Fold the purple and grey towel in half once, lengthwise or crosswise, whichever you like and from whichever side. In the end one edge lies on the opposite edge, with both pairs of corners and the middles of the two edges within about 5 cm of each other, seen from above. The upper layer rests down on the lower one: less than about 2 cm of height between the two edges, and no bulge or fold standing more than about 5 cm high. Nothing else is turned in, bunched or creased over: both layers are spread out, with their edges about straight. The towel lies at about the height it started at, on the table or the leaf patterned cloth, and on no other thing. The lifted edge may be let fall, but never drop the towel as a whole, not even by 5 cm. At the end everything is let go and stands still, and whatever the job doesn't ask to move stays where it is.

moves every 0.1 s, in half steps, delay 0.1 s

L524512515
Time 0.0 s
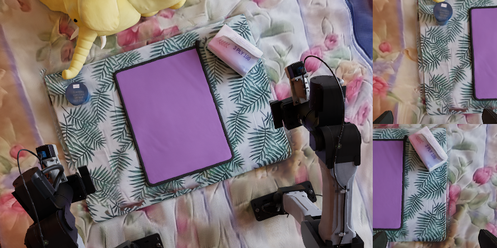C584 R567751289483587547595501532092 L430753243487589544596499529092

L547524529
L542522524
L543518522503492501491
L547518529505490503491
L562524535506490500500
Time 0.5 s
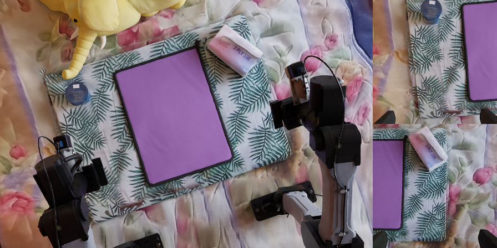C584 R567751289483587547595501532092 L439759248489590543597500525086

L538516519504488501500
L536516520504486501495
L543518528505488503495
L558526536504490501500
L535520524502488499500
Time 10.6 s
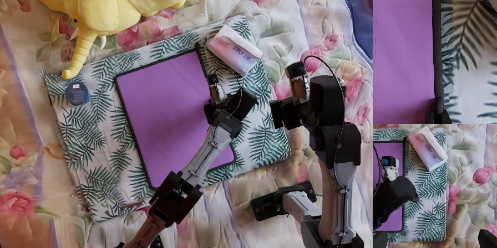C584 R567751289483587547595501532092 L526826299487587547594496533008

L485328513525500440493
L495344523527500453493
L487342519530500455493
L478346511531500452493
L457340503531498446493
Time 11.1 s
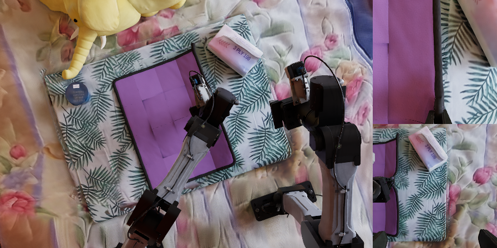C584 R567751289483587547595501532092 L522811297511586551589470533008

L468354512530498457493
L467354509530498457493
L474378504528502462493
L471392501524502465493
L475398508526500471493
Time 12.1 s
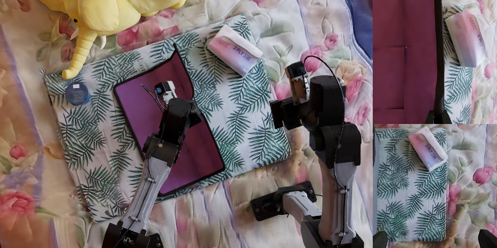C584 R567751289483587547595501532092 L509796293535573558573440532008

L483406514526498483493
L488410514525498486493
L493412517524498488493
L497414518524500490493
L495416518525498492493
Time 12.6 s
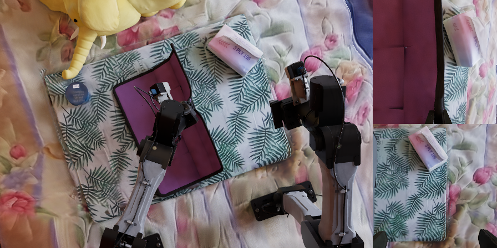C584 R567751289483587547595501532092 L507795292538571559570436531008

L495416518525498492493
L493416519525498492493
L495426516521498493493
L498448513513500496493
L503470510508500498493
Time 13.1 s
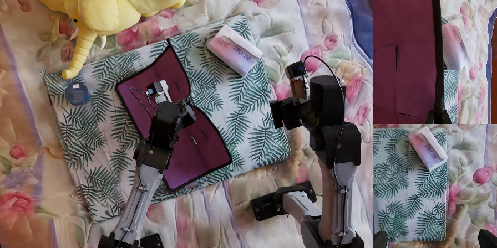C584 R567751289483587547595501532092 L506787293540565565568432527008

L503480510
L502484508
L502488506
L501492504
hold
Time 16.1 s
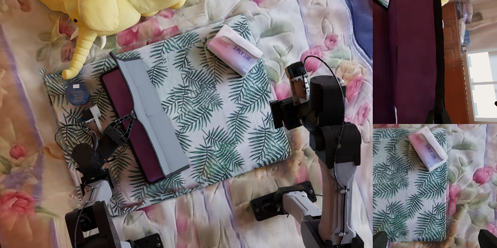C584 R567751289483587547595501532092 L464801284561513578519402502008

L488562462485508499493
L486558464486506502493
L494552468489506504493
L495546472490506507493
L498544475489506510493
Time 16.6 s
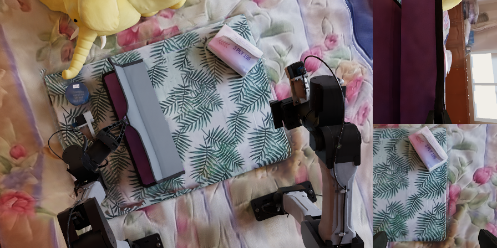C584 R567751289483587547595501532092 L459807281561518577519402508008

L496534480494506514493
L495520485501506516493
L494516487500506519493
L494520487499504521493
L495516491500504521493
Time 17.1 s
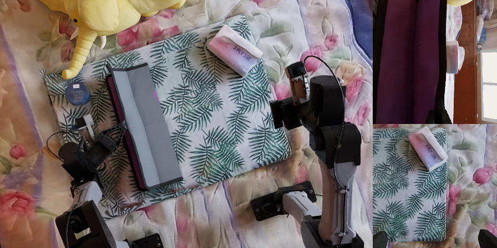C584 R567751289483587547595501532092 L457812278561528574526404514008

L498514492501502516493
L498512494501500510493
L498512494500500506493
L500512494
L500512494
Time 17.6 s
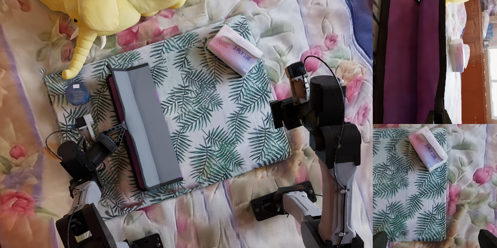C584 R567751289483587547595501532092 L457813278560531574532406512009

L500512494
L500510494
L500508494
L503508495
L503506495
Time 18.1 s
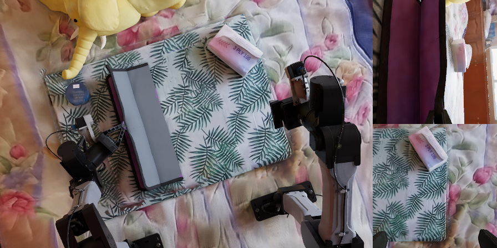C584 R567751289483587547595501532092 L456813278560532574534407513009

L503506495
L503506495
L503506495
L503504495
L503504497
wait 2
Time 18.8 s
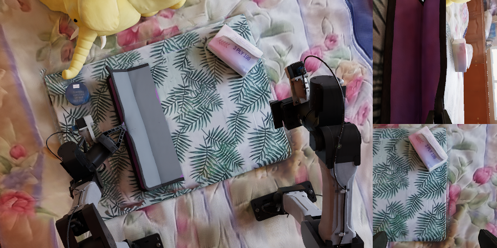C584 R567751289483587547595501532092 L456814277560532574534407513009

hold
L502500499499500498523
L502500499500500500523
L500500500500500500515
hold
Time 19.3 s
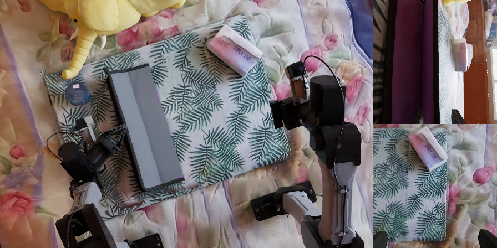C584 R567751289483587547595501532092 L457814277560532573534407514030

hold
hold
L496468501495500512508
L491436499492500526508
L485384513500502546505
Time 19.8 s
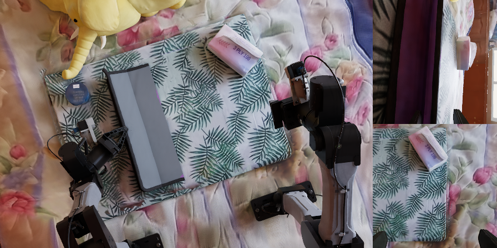C584 R567751289483587547595501532092 L458815274560538570531408524036

L480348530511504561500
L485390530517504551500
L486444523515504535500
L491492511506502517500
L496500508501502510500
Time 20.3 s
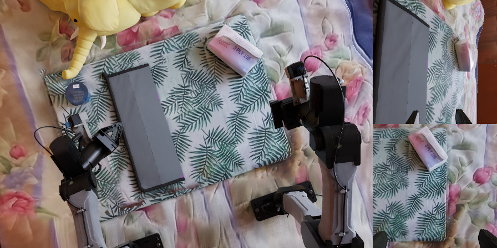C584 R567751289483587547595501532092 L455796276550551570552417522038

L499496509502502508500
L499494509502502506500
L501494508
L502494508
L501500504
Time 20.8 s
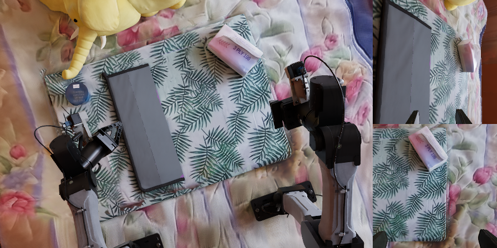C584 R567751289483587547595501532092 L455796276549552570555419522038

hold
hold
hold
hold
hold
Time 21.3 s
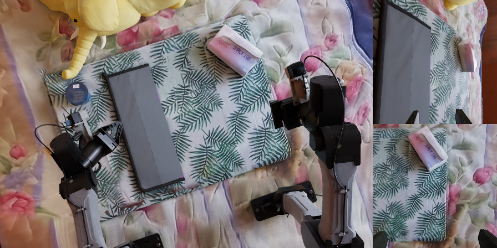C584 R567751289483587547595501532092 L455796277549552570555419521038

hold
hold
hold
hold
hold
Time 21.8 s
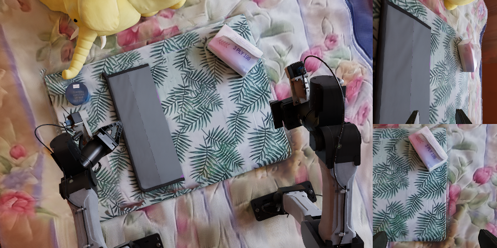C584 R567751289483587547595501532092 L455796277549552570555419521038

hold
hold
hold
hold
hold
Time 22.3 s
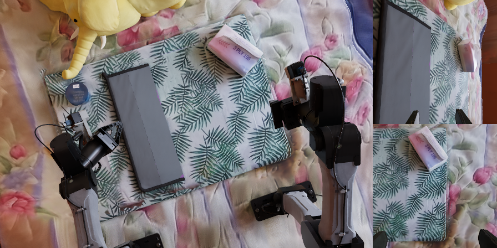C584 R567751289483587547595501532092 L455796277549552570555419521038

done
